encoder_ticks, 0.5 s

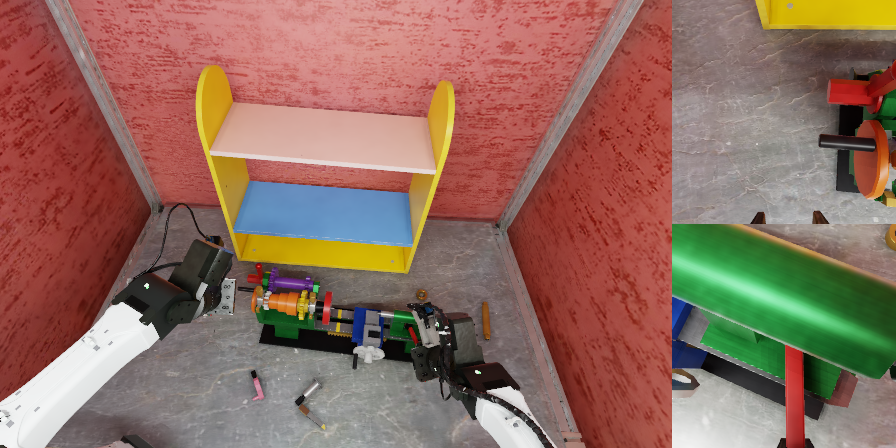R joints 12 59 32 -28 -5 -5, 259 -235 102, 54 20 -82, 33 -95 -1, 8. L joints -26 75 69 -53 -18 -22, 312 209 221, 58 6 -81, 3 -100 -4, 22. Camera -60 -33 882, 66 0 -75, 4 -100 3
2187,2723,2414,1728,1993,1992,8,1754,2896,2831,1448,1847,1795,22

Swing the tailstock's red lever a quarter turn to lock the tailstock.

2388,2775,2446,1687,2285,2443,0,1754,2896,2831,1448,1847,1795,22
